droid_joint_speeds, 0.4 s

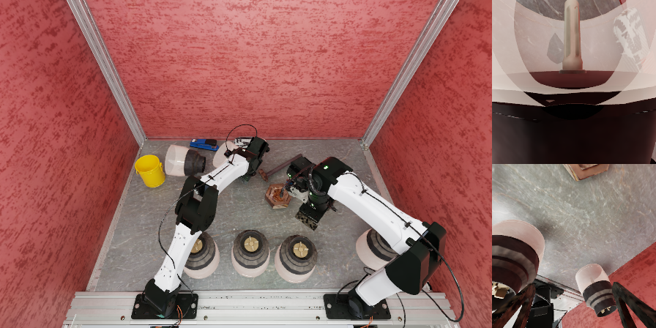R joints 36 91 88 -89 14 -12, 238 -180 190, 10 -22 -97, 73 -65 22, 94. L joints -32 137 119 -45 -18 -83, 509 45 60, 51 4 -86, 72 -57 40, 77. Camera -116 59 882, 62 -1 -78, 0 -100 1

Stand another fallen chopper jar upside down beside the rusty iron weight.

[0.00, 0.00, 0.00, 0.00, 0.00, 0.00, 0.00, 0.00, -0.02, 0.27, -0.29, 0.01, 0.00, 0.38]
